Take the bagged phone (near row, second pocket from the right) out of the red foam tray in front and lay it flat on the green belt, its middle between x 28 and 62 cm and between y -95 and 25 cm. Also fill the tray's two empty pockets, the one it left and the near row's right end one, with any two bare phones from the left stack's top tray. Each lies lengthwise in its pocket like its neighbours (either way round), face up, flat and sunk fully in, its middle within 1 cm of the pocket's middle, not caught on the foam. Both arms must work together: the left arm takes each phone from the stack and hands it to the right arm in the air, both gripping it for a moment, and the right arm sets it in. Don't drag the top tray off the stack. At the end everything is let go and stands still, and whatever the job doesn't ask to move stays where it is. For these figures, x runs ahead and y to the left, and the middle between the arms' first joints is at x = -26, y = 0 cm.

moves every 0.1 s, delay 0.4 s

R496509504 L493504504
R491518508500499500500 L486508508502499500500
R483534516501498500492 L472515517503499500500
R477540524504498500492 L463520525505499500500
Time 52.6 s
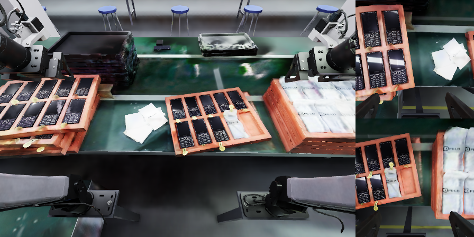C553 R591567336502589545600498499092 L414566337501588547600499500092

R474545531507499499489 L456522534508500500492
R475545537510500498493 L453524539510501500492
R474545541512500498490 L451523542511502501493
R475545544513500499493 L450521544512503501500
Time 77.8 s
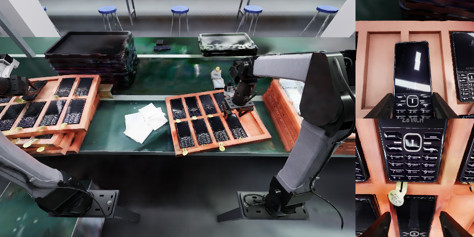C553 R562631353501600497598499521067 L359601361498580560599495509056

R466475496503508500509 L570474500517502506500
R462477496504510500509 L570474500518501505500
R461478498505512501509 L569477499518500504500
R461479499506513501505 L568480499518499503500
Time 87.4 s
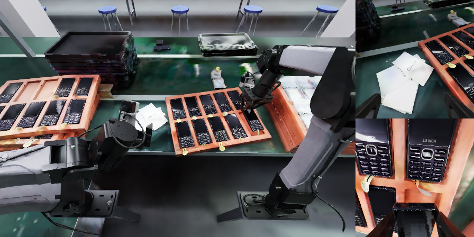C553 R578625358489599500596510525055 L468605326517543589597508477089

R501498501
R501498501
R500498501
R500498501
R500498501
R501498501
R501498501
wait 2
R500505500
R500513499502500500500
R500518498
R500521498
R503515499
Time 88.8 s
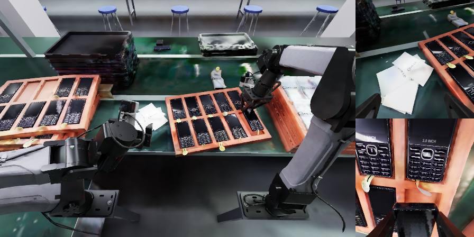C553 R578625359489599501596510525055 L468605326517542589597508477089

R505511499
R509508496
R513506493501499499500
R515506492502500498500
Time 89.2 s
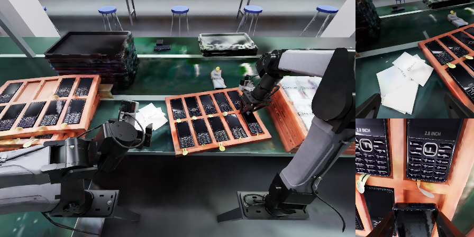C553 R578629357489599501596510525055 L468605326517542589597508477089

R515507490501499496500
R513511489500499494500
R512514489498499493500
R511519490497500492500
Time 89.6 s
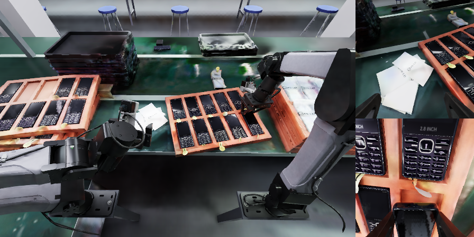C553 R580629356489599503596510524055 L468605326517542589597508477089

R510523491496500491500
R508525492495501491500
R506526491495501491500
R505525492494501492500
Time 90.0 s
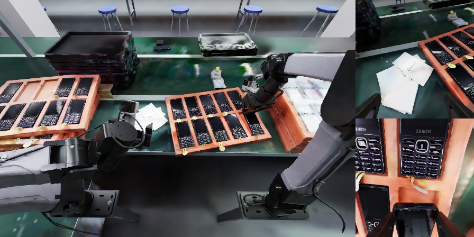C553 R581628356490599508597508524055 L468605326517542589597508477089

R504525493494501493500
R503522494494501495500
R502522495494501496500
R501521495494501497508
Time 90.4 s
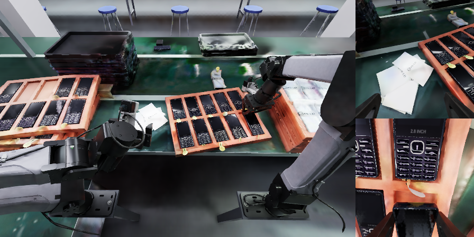C553 R581630357493599510597504523055 L468605326517542589597508477089

R501520496494501497500
R500518496494501497514
R500516497494501497509
R500509496494501498507
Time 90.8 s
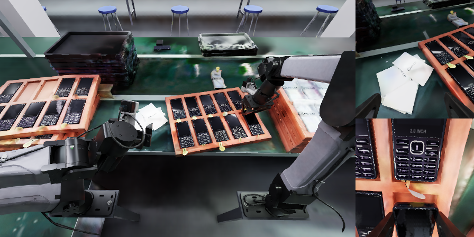C553 R581630357495599510597503523055 L468605326517542589597508477089

R501502496494501498500
R499489496494502498500
R496478496494502498500
R488469488496502498505
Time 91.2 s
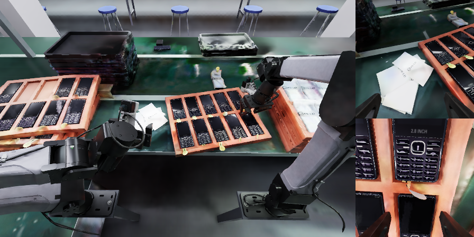C553 R581630357495599509597503523066 L468605326517542589597508477089

R482465480497502498505
R478463470499502497508
R477461469501503497506
R481469473501503497506
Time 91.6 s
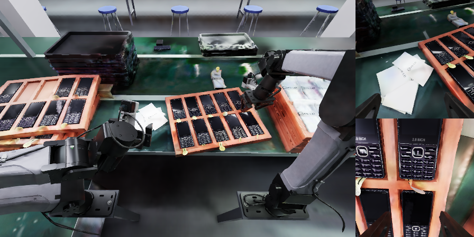C553 R579623358495599510598503522069 L468605326517542589597508477089

R486478476500503497500
R495493484497504497500
R500502490496503497500
R503506495496503496500
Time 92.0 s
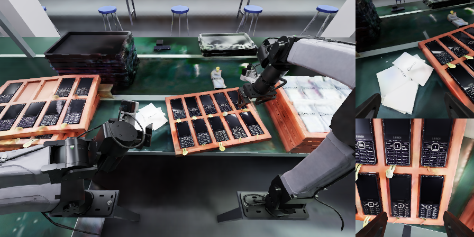C553 R570608351494599515597502523078 L468605326517542589597508477089

R503507497497502496500
R503506498497502496500
R503506498497501497500
R503506498497501497500
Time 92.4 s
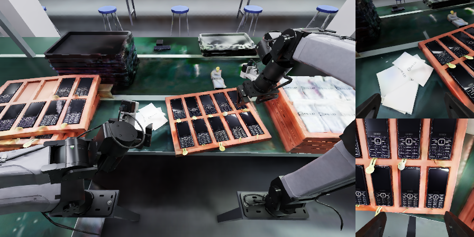C553 R568605347494599515598502521079 L468605326517542589597508477089

R502506499
R501506500
R500505500
R500505500
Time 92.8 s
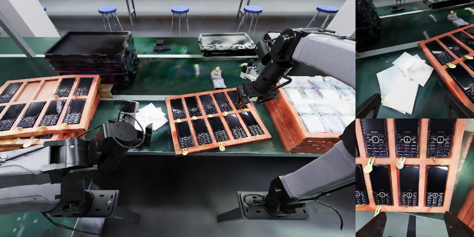C553 R569605347497599514598500520079 L468605326517542589597508477089

R500504500
R500502500
hold
hold
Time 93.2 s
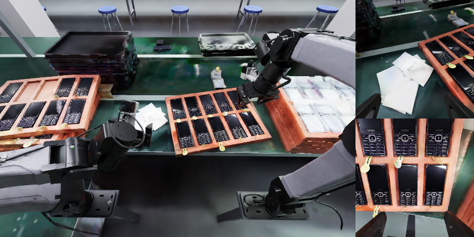C553 R569606347498599513598499520079 L468605326517542589597508477089

hold
hold
hold
hold
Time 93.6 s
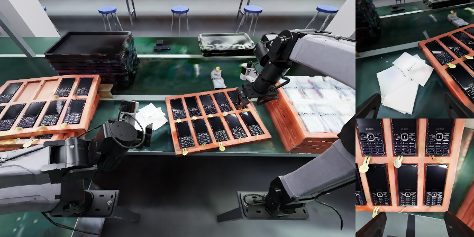C553 R569606347498599513598499520079 L468605326517542589597508477089

hold
hold
hold
hold
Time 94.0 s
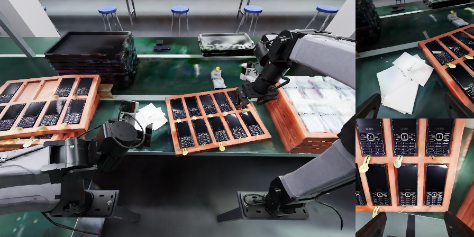C553 R569606347498599513598499520079 L468605326517542589597508477089

hold
hold
hold
hold
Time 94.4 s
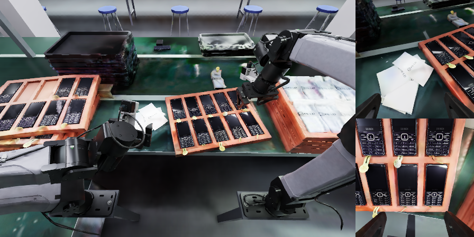C553 R569606347498599513598499520079 L468605326517542589597508477089

done
